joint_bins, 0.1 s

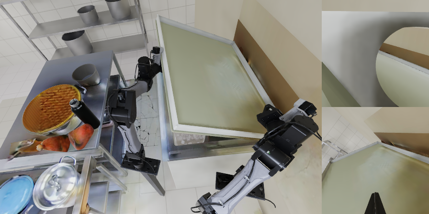R joints -41 29 53 -41 -41 32, 215 -281 695, 97 4 -22, -12 -72 -68, 0. L joints 2 102 70 32 34 -5, 533 176 645, 85 -53 -1, -53 -84 9, 0. Camera -220 -49 1243, 55 25 -80, 24 -96 -14

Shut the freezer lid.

128 128 128 128 128 128 0 131 130 122 135 131 129 0
